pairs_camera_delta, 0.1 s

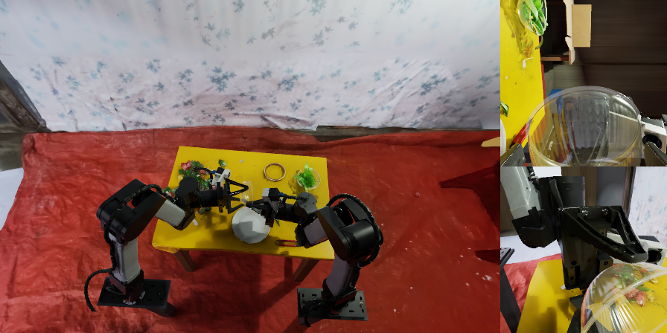R -2 124 914, -98 -18 12, 22 -80 56, 4. L -19 96 931, 99 -8 9, 3 -57 -82, 93. Camera 967, 2 -55 -83

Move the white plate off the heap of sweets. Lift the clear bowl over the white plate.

R: position x=+0 y=-2 z=-2 rotation rx=+0.6 ry=-0.1 rz=+0.3 grip=-4 | L: position x=+0 y=+0 z=+0 grip=+1
